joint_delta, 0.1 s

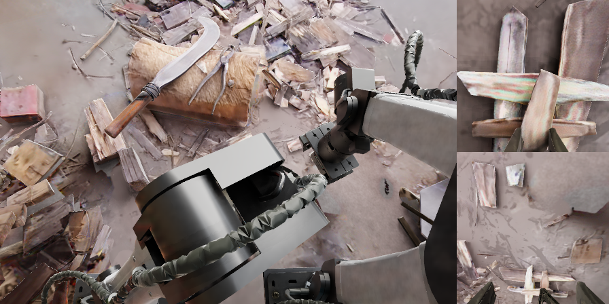R joints -8 96 45 -37 -3 57, 256 -198 154, 4 5 -100, -91 -41 -6, 69. L joints -60 123 40 -8 -14 -88, 160 -29 34, 20 12 -97, 46 -89 -1, 24. Camera 63 11 725, 36 -3 -93, -3 -100 2

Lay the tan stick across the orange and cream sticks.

R500500500501500500501 L500500500501500500476
